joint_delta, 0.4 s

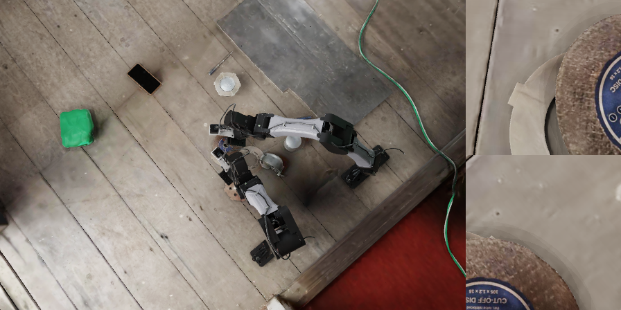R joints 36 129 98 -27 -7 -12, 432 119 22, 34 41 -85, 76 -64 -1, 44. L joints -12 91 35 5 -10 -15, 358 190 8, 63 6 -77, 10 -100 1, 0. Camera 167 309 1461, 13 -11 -98, -63 -78 0

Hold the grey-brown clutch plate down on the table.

R502508500512503503498 L500500500501500500500
